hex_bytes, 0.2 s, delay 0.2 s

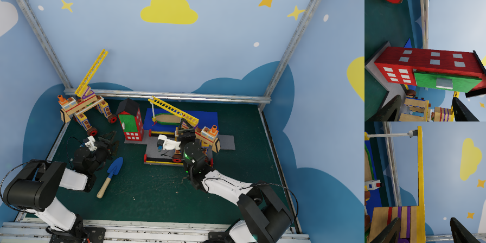R 25 649 496, -17 -2 99, 1 -100 -2, 64. L -287 770 510, 40 9 91, -2 -99 10, 68. Camera 901, 3 78 62, 100 -3 0

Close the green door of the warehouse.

8008008008008008004F88018107FD7F27F3804427
